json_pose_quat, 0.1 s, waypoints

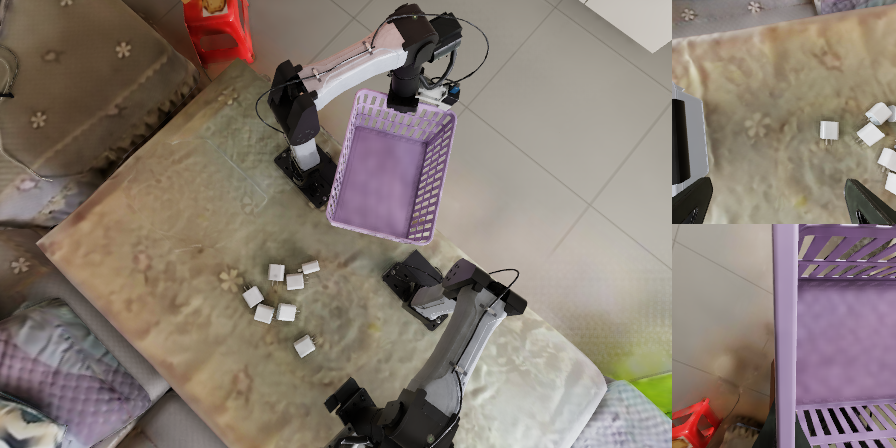R -261 -139 209, -3 17 -98, 82 56 8, 3. L 296 256 273, 48 -11 -87, -14 -99 5, 92. Camera 128 47 987, -10 -11 -99, -74 67 0
{"right": {"position": [-0.261, -0.139, 0.209], "rotation": [0.053, -0.462, -0.882, -0.070], "gripper": 0.003}, "left": {"position": [0.296, 0.256, 0.273], "rotation": [0.040, 0.965, -0.064, 0.252], "gripper": 0.092}}

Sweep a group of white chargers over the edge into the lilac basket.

{"right": {"position": [-0.277, -0.143, 0.217], "rotation": [0.078, -0.353, -0.928, -0.094], "gripper": 0.000}, "left": {"position": [0.310, 0.223, 0.259], "rotation": [0.108, 0.936, -0.172, 0.286]}}
